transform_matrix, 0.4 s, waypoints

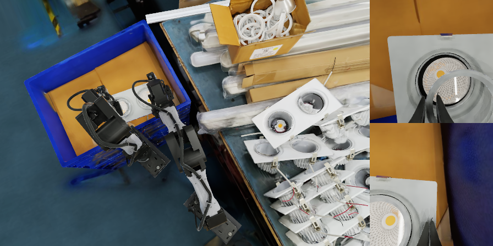R 259 343 -66, 36 50 -79, 90 -41 15, 0. L 45 432 -56, 16 25 -96, 88 -48 2, 13. Camera 53 4 1056, 15 13 -98, 67 -75 0
right matrix: 0.249 0.899 0.361 0.259 0.759 -0.413 0.503 0.343 0.601 0.149 -0.785 -0.066; gripper: 0.000
left matrix: 0.454 0.877 0.158 0.045 0.842 -0.480 0.247 0.432 0.292 0.021 -0.956 -0.056; gripper: 0.013

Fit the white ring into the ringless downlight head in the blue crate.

right matrix: 0.251 0.903 0.348 0.254 0.776 -0.403 0.485 0.334 0.578 0.148 -0.802 -0.078
left matrix: 0.464 0.877 0.128 0.040 0.833 -0.480 0.275 0.451 0.302 -0.021 -0.953 -0.062; gripper: 0.009
